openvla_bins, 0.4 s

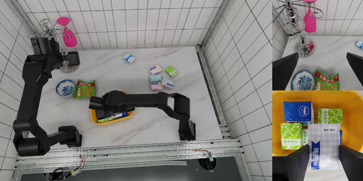R -109 108 828, -9 21 97, 96 -24 15, 42. L -354 -167 751, -6 -41 91, 100 -6 4, 86. Camera 893, 0 -47 -88

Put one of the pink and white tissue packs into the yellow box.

121 128 130 127 132 134 110 128 128 128 128 128 128 255
